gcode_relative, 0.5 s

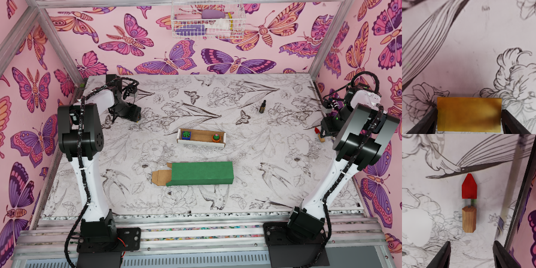R 355 -517 54, 7 1 -100, 7 -100 -1, 46. L 512 293 14, 35 -12 -93, -34 -94 0, 71. Camera -156 9 877, 54 -2 -84, -4 -100 0

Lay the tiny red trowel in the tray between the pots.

T1 G91 G1 X1.7 Y-1.4 Z-16.2 A-0.1 B-0.2 C0.0 S46.3
T2 G91 G1 X0.0 Y0.0 Z0.0 A0.0 B0.0 C0.0 S63.6
